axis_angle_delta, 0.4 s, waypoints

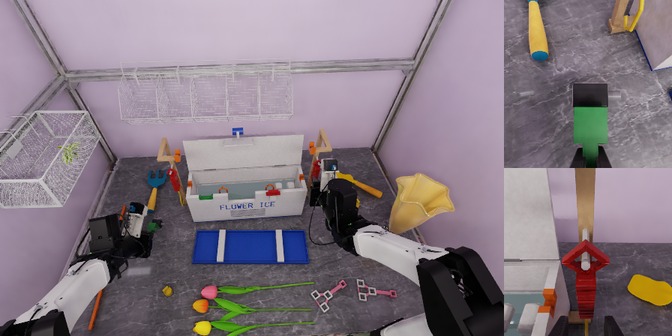R 439 -222 179, 95 1 -30, 1 -100 0, 30. L 329 315 81, 66 -17 -73, -20 -98 4, 9. Camera -62 11 809, 67 -3 -74, -5 -100 -1

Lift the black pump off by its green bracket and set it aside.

right position: 0.0 0.0 0.0; rotation: 0.31 -0.94 -0.14 0.1; gripper: 3.1
left position: 1.0 3.3 -2.0; rotation: -0.09 -0.84 -0.53 12.6; gripper: 0.0
